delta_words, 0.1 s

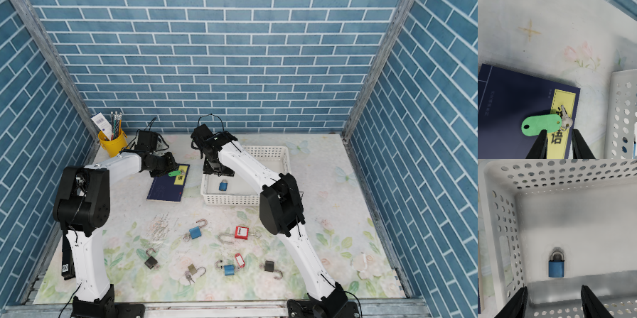R -54 758 582, 4 92 39, 99 1 -13, 58. L -248 810 635, 32 80 50, 89 -44 14, 25. Camera 868, 1 77 64, 100 -1 0

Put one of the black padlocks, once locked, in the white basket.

R left 34 up 21 near 62 tipnear 3 ccw 11 tipright 2 open 1 L right 0 open 1
